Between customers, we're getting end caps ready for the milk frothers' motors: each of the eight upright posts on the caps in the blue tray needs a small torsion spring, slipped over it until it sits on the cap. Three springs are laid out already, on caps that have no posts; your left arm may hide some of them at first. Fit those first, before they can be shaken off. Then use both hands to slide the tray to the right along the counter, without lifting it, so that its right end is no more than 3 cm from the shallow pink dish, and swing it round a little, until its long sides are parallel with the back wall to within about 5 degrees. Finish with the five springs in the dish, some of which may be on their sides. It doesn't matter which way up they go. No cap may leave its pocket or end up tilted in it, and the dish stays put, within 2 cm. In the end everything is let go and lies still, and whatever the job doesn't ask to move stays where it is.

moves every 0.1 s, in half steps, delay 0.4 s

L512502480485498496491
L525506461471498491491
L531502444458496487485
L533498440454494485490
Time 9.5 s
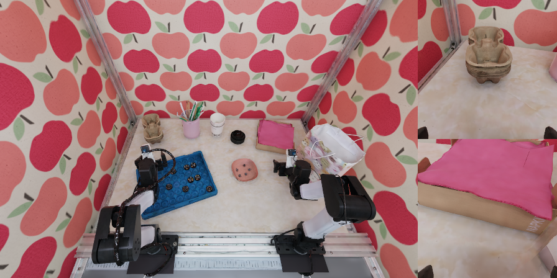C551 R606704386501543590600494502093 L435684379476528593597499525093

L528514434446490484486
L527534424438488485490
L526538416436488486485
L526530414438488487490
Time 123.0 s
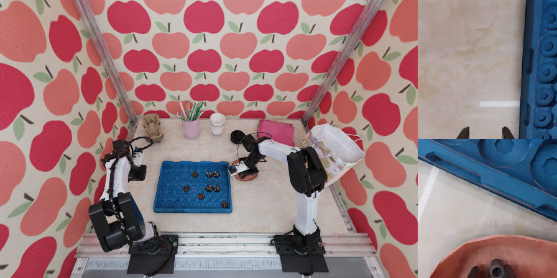C551 R548716366471594483459503591019 L426692350500597523600500499026

R497502504504500500488
R499502506504500500495
R499502508
R499502508
R499502506
R499494508
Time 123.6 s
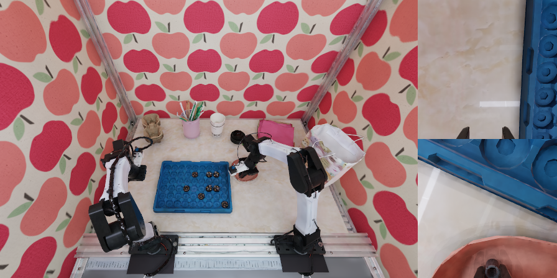C551 R548716366470594483459504591011 L426692350500597523600500499026

R499484508
R499446508
R501408508
R483406508504514500500
R470416500504526500500
R450434488500540498500
R430444486498546496500
R416452492500550498500
R412452505502554500500
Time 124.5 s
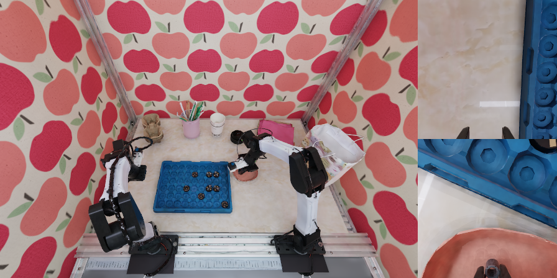C551 R546711369469594486461501592011 L426692350500597523600500499026

R415460512504556500500
R425468515504552500500
R437478516504546500500
R452488516502544500500
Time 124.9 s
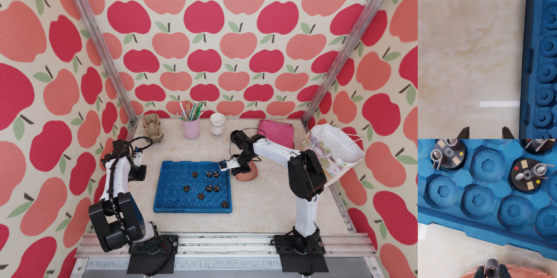C551 R535707365469594489476504597011 L426692350500597523600500499026

R460492517502542500500
R466490516502540500500
R472486516502530500500
R478490515504522502500
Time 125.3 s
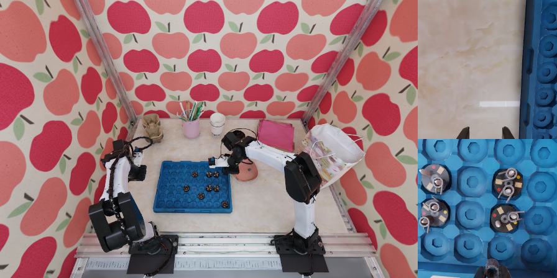C551 R524705364468595497496502600011 L426692350500597523600500499026

R484494514504514502500
R487498512504510502500
R489504507504506500500
R490508503
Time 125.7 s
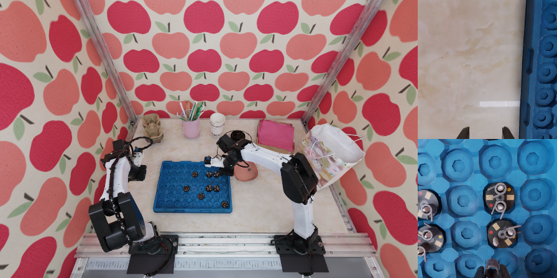C551 R520706364469595501512503599011 L426692350500597523600500499026

R494508501
R496504500
R496498502
R496496502
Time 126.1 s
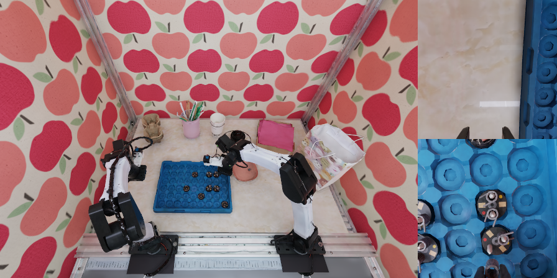C551 R518707366468595504515501599011 L426692350500597523600500499026

R496496502
R496496502
R496496502
R498494502
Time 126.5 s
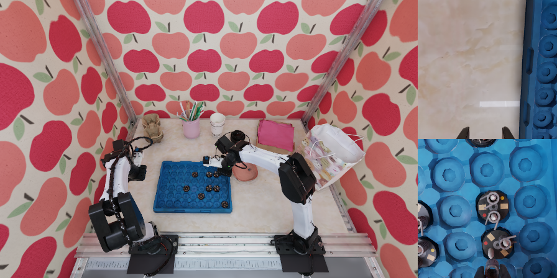C551 R518708365468595504514501599011 L426692350500597523600500499026

R498494502
R498492504
R498492502
R498492502
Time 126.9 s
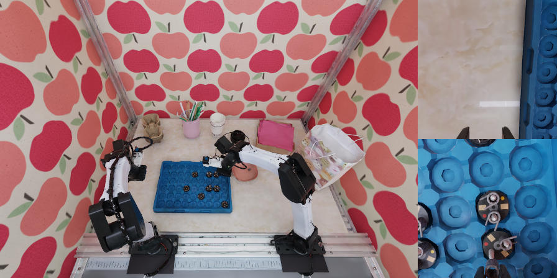C551 R518708365469595504516501599011 L426692350500597523600500499026

R500496500
hold
hold
hold
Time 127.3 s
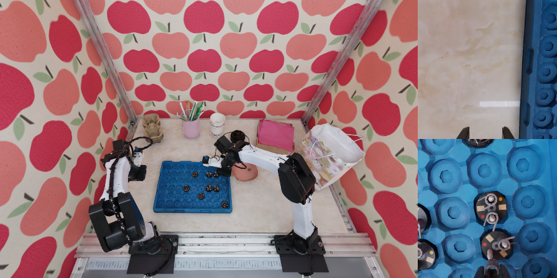C551 R518708366469595505516500599011 L426692350500597523600500499026

R500500498
R498504498
R498506496
R498508496
R498508496
R500510498
R500512498
R500512500
R500516498
R502518498
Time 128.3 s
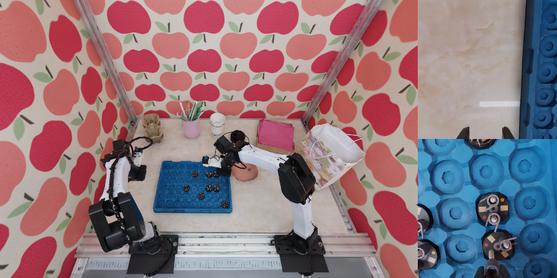C551 R517708365469595505516500599011 L426692350500597523600500499026

R502518498
R503518496
R503518496
R503518496
R503518496
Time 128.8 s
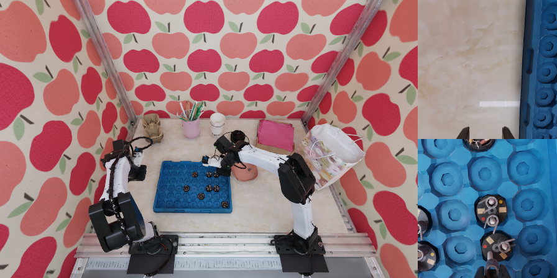C551 R517708366468595505516500599011 L426692350500597523600500499026

R503516496
R502510498
R500506500
hold
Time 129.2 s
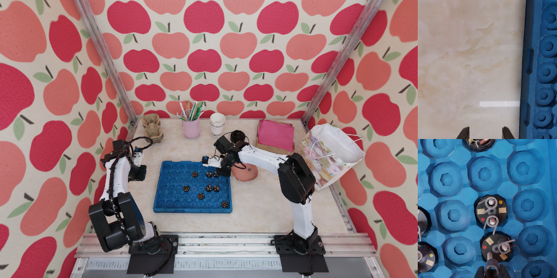C551 R517709365469595505516500599010 L426692350500597523600500499026

hold
hold
hold
R500502498
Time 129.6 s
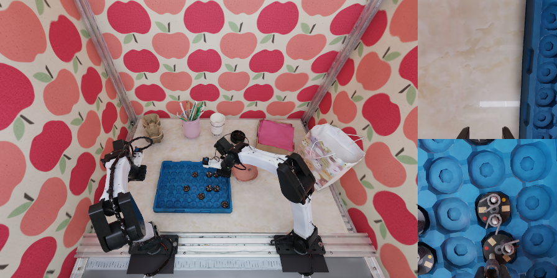C551 R517710365469595505516500599010 L426692350500597523600500499026

R500506498
R500510498
R502512498
R500512500
R500510500
R498506502500500502508
R500504500500500502508
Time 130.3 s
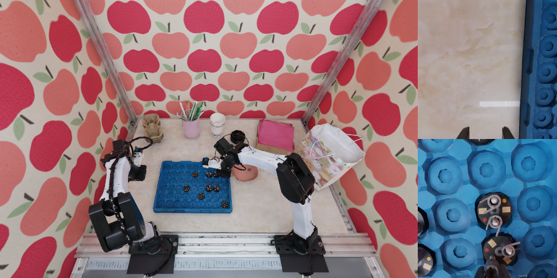C551 R517711365469595505516500599010 L426692350500597523600500499026

R500502500500500502506
hold
hold
R498496502
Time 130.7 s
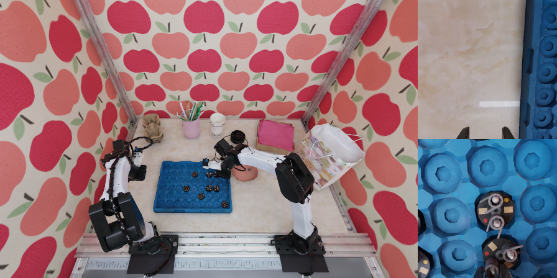C551 R517713365469595505516500599017 L426692350500597523600500499026

R500488502
R500478500
R500456500
R500432500
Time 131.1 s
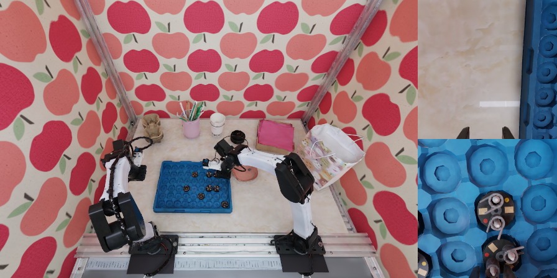C551 R518713365469595505516500599017 L426692350500597523600500499026

R513432508495512493511
R528438513492524485511
R560454515487534477506
R586474514482540470500
R607488517480544466500
R613492520480544464500
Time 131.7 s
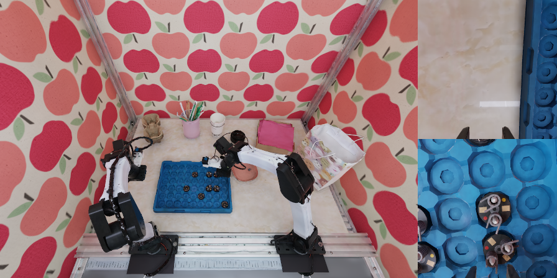C551 R517708365470595504518502598025 L426692350500597523600500499026

R609496519480542464500
R607500515480542464500
R606504513480542464500
R608506511478542464500
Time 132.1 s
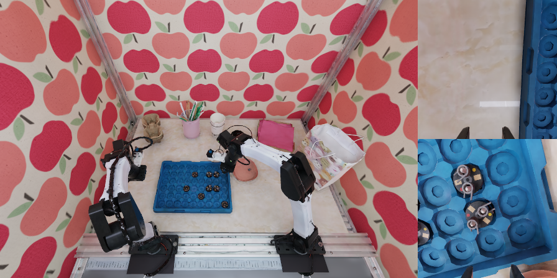C551 R527703369481598502536505593028 L426692350500597523600500499026

R604500512480540466500
R596496509480536468500
R579490503482528472500
R564498496483526474500
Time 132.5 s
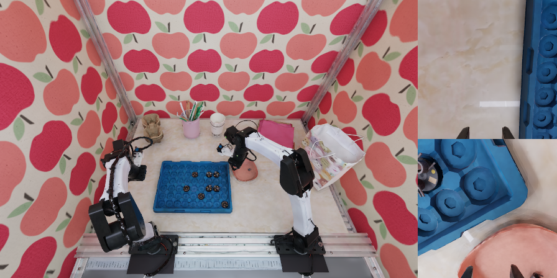C551 R541705373495600496555506583028 L426692350500597523600500499026

R553504492483524476500
R549508490483522476500
R543506491485520478500
R537504491490512483500
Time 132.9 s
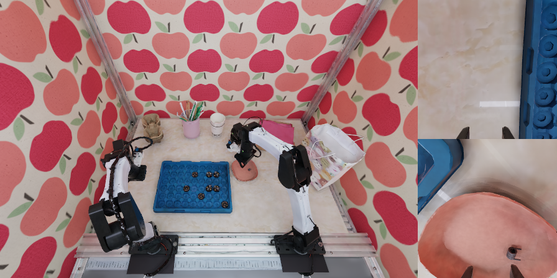C551 R552706377505599489570504571028 L426692350500597523600500499026

R531502490493508489500
R527504491493504491500
R525510491493502493500
R525514491493502493500
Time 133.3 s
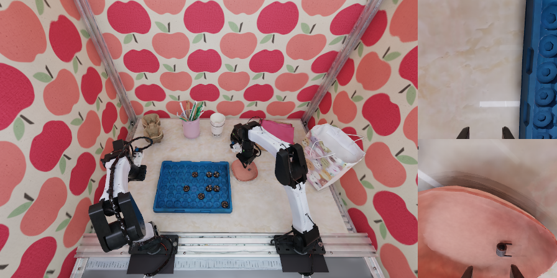C551 R557709377512598482578502563028 L426692350500597523600500499026

R523512491493500493500
R521506491495500493500
R519502492495500493500
R519502492495500493500
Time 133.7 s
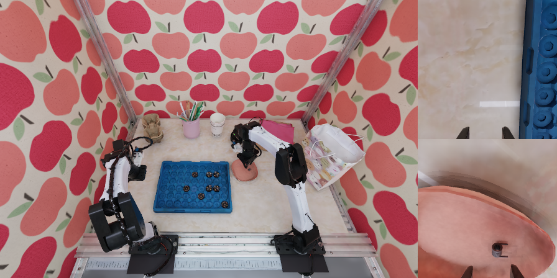C551 R558710378512598482578501562028 L426692350500597523600500499026

R519500492495500493500
R519500492493500493500
R517500490493500493500
R515500490493500495500
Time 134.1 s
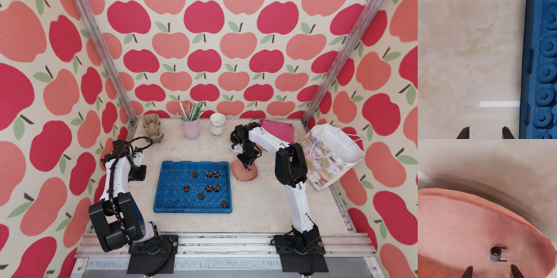C551 R558711378513598482579501562028 L426692350500597523600500499026

R509498493
R503496496
hold
hold
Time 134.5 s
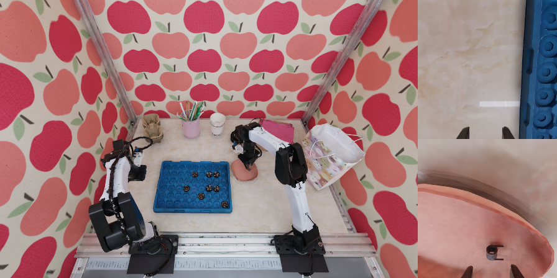C551 R560711377515597481579500561028 L426692350500597523600500499026

hold
R496498502
R496500502
R496498502
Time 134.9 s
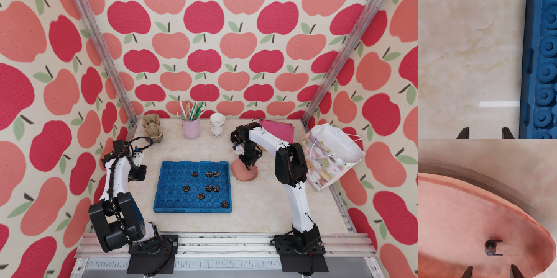C551 R561711376516596479579500561028 L426692350500597523600500499026

R496498502
R496498502
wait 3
R502512500
R506524499
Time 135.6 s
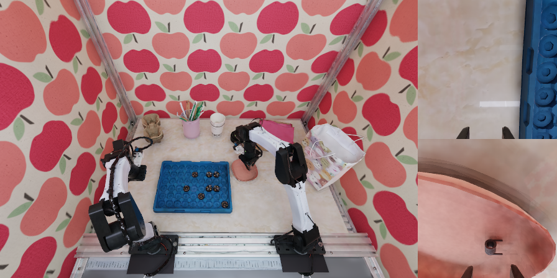C551 R561711376516597479579500561028 L426692350500597523600500499026

R506534499
R506540497
R504536500
R504532502
R504524500
R504518500
R506514499
